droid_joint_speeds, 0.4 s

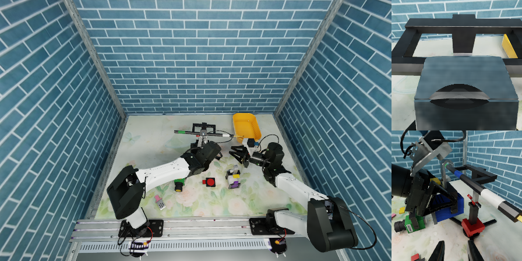R joints 7 67 27 30 -57 -9, 292 -131 210, 44 89 -11, 90 -45 0, 27. L joints -55 95 68 -15 -43 -31, 341 13 192, 87 -7 -48, -7 -100 0, 67. Camera -127 61 877, 64 -2 -77, -2 -100 1

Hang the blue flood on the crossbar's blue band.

[0.00, 0.00, 0.00, 0.00, 0.00, 0.00, 0.71, 0.00, 0.01, 0.01, -0.02, 0.00, -0.02, 0.72]
